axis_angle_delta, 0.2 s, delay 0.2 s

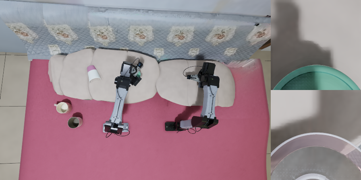R 354 -391 228, 21 -52 -83, 96 -7 28, 82. L 375 116 234, 38 -42 -82, -70 -72 5, 80. Camera 117 200 1220, 15 -9 -98, -1 -100 9

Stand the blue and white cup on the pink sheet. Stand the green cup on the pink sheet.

right position: 0.4 -0.2 2.4; rotation: 0.00 -0.98 -0.19 2.6; gripper: 6.0
left position: 0.7 -0.2 3.2; rotation: -0.24 -0.96 -0.12 3.7; gripper: 6.0
